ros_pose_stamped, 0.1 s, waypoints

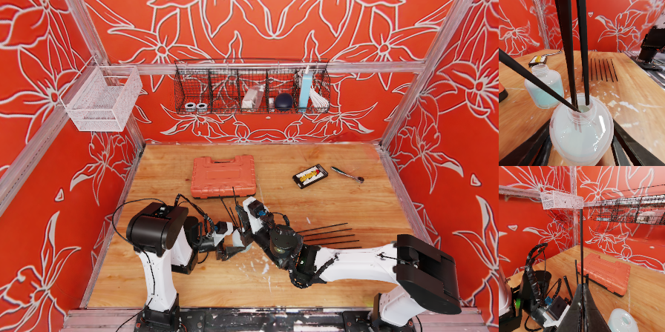R 250 99 239, 78 63 -2, 63 -78 0, 3. L 251 102 42, 21 -96 -17, -98 -21 0, 68. Camera -130 69 877, 65 0 -76, 0 -100 0
right_pose: {position: {x: 0.2497, y: 0.0989, z: 0.2386}, orientation: {x: -0.674, y: -0.239, z: -0.659, w: 0.233}}
right_gripper: {position: 0.0026}
left_pose: {position: {x: 0.2505, y: 0.1019, z: 0.0424}, orientation: {x: 0.596, y: -0.480, z: 0.502, w: 0.404}}
left_gripper: {position: 0.0675}

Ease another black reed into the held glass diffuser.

right_pose: {position: {x: 0.2512, y: 0.0994, z: 0.2312}, orientation: {x: -0.675, y: -0.246, z: -0.657, w: 0.229}}
right_gripper: {position: 0.0000}
left_pose: {position: {x: 0.2505, y: 0.1022, z: 0.0428}, orientation: {x: 0.596, y: -0.480, z: 0.503, w: 0.403}}
left_gripper: {position: 0.0594}
